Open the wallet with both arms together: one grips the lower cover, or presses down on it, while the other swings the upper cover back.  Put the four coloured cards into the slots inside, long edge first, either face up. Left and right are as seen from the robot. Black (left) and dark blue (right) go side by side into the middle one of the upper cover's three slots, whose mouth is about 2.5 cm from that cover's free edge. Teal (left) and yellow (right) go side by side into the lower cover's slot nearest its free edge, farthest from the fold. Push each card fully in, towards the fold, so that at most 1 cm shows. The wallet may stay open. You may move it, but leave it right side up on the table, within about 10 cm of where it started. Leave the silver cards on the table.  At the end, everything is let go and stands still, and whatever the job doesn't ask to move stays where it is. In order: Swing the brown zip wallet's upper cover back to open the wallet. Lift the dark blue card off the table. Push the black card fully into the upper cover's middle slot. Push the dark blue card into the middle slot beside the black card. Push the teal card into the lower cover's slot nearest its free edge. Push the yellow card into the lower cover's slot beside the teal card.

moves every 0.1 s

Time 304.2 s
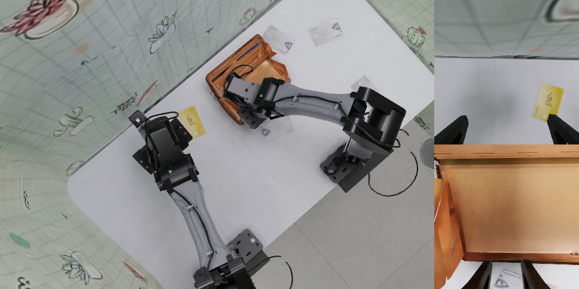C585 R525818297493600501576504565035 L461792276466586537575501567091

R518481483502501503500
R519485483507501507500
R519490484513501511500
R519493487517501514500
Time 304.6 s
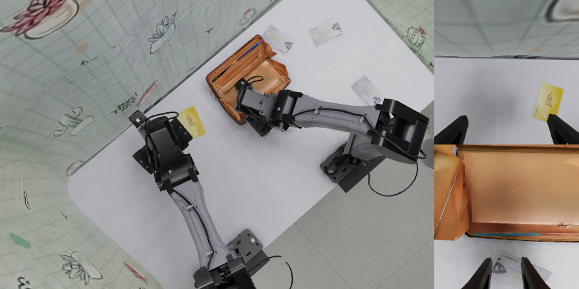C585 R529814293485598513573502568035 L461792276466586537575501567091

R513492492520501517500
R508492497520502519500
R507493498520502519500
R505494500516503516500
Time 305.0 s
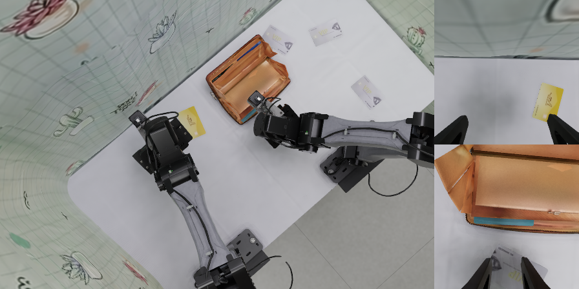C585 R533812292469589533571499571035 L461792276466586537575501567091

R503494501512503513500
R501495502507504509500
R502497500503503506500
R503499498500502504500
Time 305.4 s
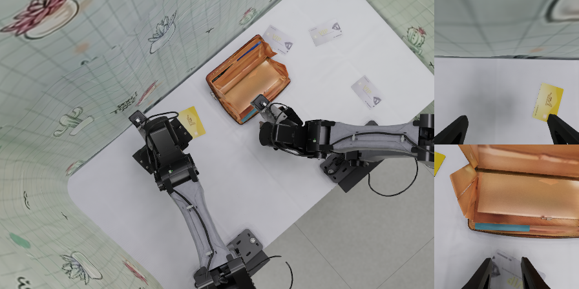C585 R532810293463583542572497569035 L461792276466586537575501567091

R505501497498502503500
R506502496498501502500
R506503495497501502500
R505503496
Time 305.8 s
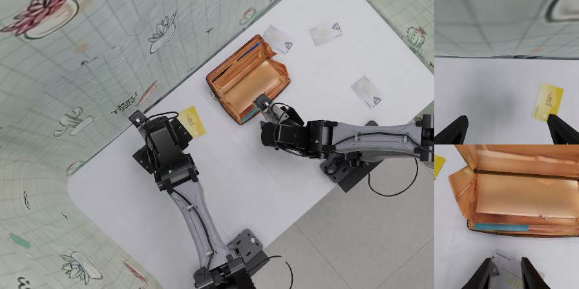C585 R533810293462582542573498568035 L461792276466586537575501567091

R503502496
R501502496
R501502497
R501502497
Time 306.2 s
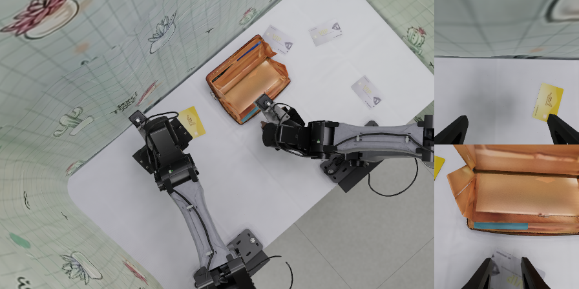C585 R533810293462582542573499568035 L461792276466586537575501567091

R501502498
R501501498
hold
hold
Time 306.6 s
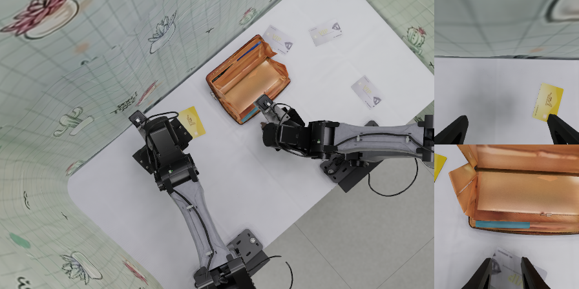C585 R533810292461583541573501568035 L461792276466586537575501567091

hold
hold
R501504500496500495500
R501507500491500492500
R500511499485501487500
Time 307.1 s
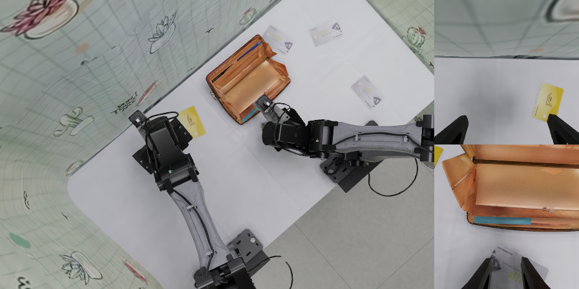C585 R534812291465586537573501568035 L461792276466586537575501567091

R497510499481501485500
R496510497478500484500
R499511495477498483500
R502512493477497482500
